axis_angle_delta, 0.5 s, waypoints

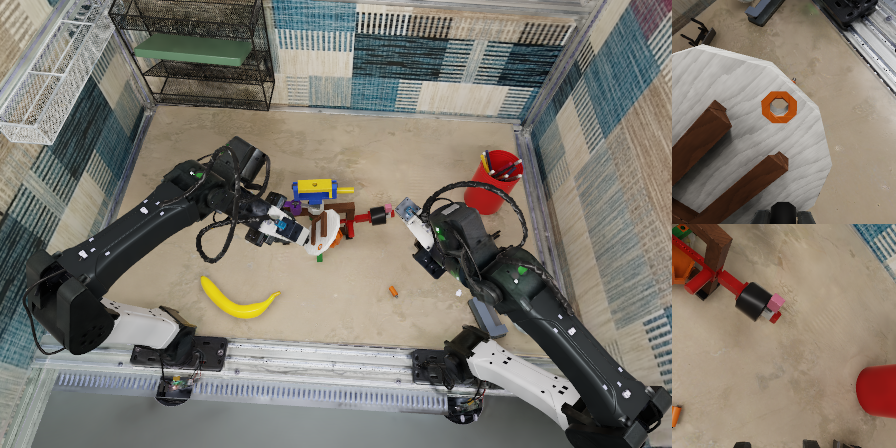R 202 -194 248, 69 21 -69, 63 -65 43, 22. L 184 48 235, -10 -76 -65, -84 42 -35, 12. Camera -184 -28 946, 49 1 -87, 6 -100 2

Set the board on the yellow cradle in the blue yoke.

right position: -1.3 3.6 2.4; rotation: -0.41 -0.33 0.85 24.8; gripper: 2.2
left position: -0.2 -0.3 1.1; rotation: -0.68 -0.58 -0.44 4.2; gripper: 0.0
